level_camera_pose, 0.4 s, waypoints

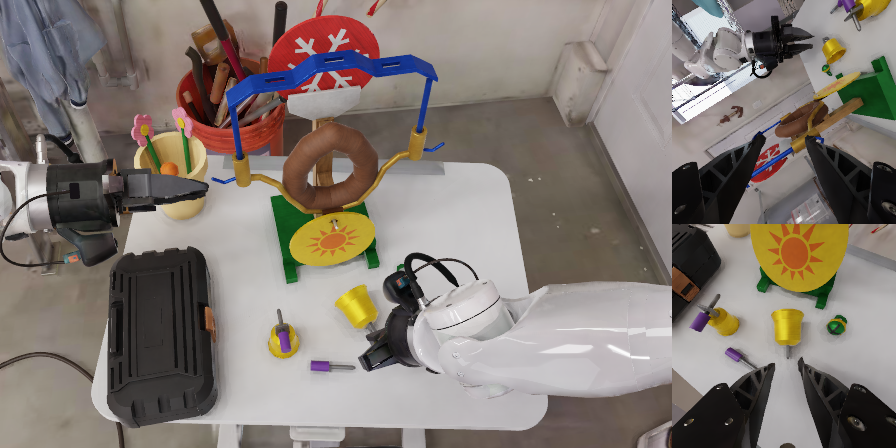R 91 807 363, -28 87 41, 84 2 54, 27. L -148 599 455, 97 15 21, -23 85 48, 54. Camera 868, 3 83 56, 100 -3 0
R523702341472587541584502554027 L463650364597515521477585548054

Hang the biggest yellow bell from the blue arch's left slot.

R523702340473588540585502553028 L463650364597515521477585548055
